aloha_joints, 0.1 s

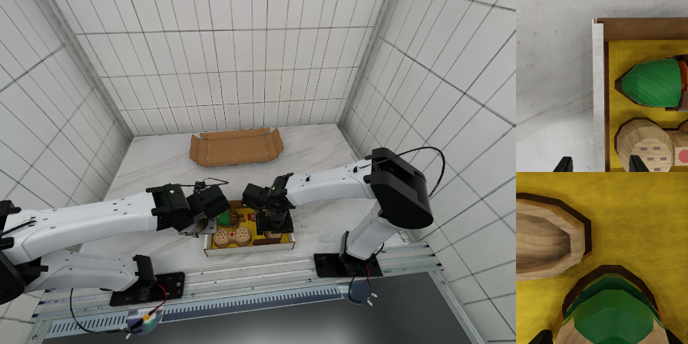R joints 67 89 50 -48 3 63, 131 -84 25, 7 2 -100, -3 -100 -2, 69. L joints -66 68 47 -58 -21 -61, 144 132 99, 40 -2 -92, -4 -100 0, 36. Camera -164 -1 675, 66 -7 -75, -11 -99 0
[-1.149, 1.185, 0.817, -1.007, -0.369, -1.072, 0.39, 1.171, 1.556, 0.879, -0.846, 0.057, 1.097, 0.75]

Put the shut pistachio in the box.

[-1.106, 1.235, 0.718, -0.849, -0.360, -1.028, 0.39, 1.165, 1.551, 0.890, -0.871, 0.054, 1.092, 0.74]
